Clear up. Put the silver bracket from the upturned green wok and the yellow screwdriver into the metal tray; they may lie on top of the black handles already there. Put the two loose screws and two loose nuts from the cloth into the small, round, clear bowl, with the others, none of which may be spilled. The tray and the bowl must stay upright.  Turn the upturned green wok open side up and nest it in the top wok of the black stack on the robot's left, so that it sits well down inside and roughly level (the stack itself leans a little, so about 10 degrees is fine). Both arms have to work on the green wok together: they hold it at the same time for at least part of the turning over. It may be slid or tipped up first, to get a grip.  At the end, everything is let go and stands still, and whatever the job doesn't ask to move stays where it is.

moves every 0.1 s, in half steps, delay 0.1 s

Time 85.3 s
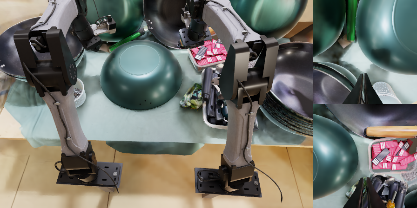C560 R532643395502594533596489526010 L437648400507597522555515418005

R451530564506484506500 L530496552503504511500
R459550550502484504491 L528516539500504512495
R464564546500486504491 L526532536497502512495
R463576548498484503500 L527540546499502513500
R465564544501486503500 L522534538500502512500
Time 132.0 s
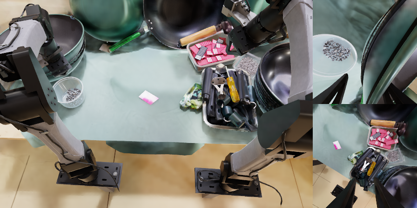C560 R555608358484591537586495550043 L403646376478594526440466573071

L502500489
L500498496
hold
L498496503
L497496505
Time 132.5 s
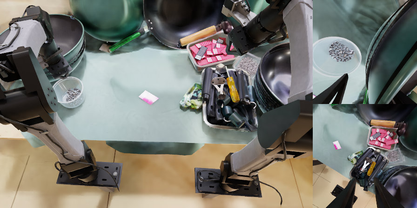C560 R555608358484591537586495550043 L404647373479595522440470574071

L497496505
L497496505
L497496505
L498496503
L498496503
L498496503
L498496503
L498496503
L498496503
L498496503
L498498503
L498496503
L498498503
L501480503
L504466500
L508438493
L513424482
L520408465492506509500
L526400455489512519500
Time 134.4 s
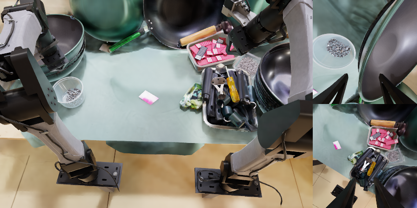C560 R555608358484591537586495550043 L404636376478594526441465573071

L530392441485518530500
L524380435486520540500
L515376430486520545500
L510378427484520548500
L499418437483512537500
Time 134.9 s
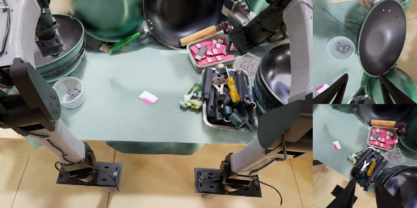C560 R555608358484591537586495550043 L410615372466589529458458580071

L493456448486504524500
L487486458487498515500
L488494468491498511500
L491492476494498510500
L491492479495498509500
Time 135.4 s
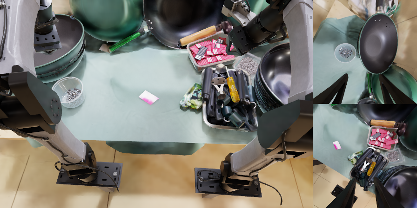C560 R555608358484591537586495550043 L411608368458587526465458584071

L495492481496498507500
L499494486
L501496491
hold
L500504500
